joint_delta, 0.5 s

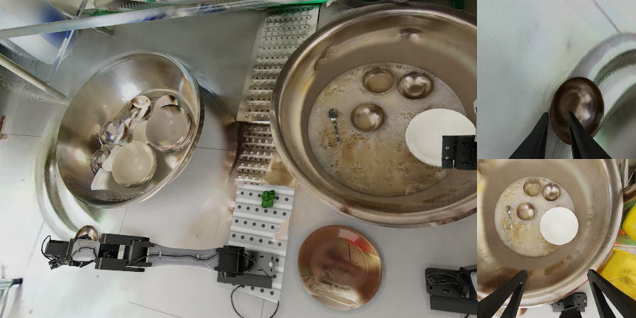R joints 16 77 99 -83 9 14, 279 -254 309, 47 -1 -88, -1 -100 0, 92. L joints 92 145 120 -28 3 -32, -18 938 30, 3 59 -81, 84 43 34, 30. Camera 0 8 1059, 30 31 -90, 10 -95 -30

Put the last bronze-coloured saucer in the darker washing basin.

R500500500500500500501 L503515479539504503501
